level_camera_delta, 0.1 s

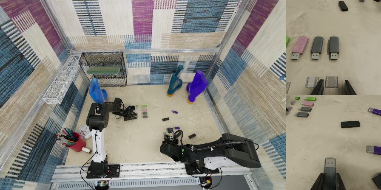R 150 840 313, -18 54 82, 98 6 17, 18. L -73 881 500, 86 51 1, 3 -2 -100, 29. Camera 896, -1 77 64, 100 1 0

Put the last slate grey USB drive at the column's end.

R505484511501486491485 L500489500501500500501
